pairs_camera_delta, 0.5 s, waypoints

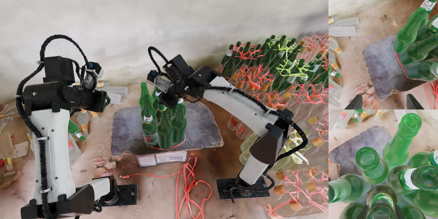R -11 -39 714, -51 22 83, 48 -72 49, 28. L -224 -36 621, 20 -4 98, 96 22 -19, 50. Camera 827, -3 -56 -83

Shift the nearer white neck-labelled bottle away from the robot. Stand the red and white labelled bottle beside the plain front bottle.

R: position x=+5 y=+7 z=+1 rotation rx=+1.2 ry=-3.8 rz=-0.3 grip=-28 | L: rotation rx=+0.0 ry=+0.0 rz=+0.1 grip=+1
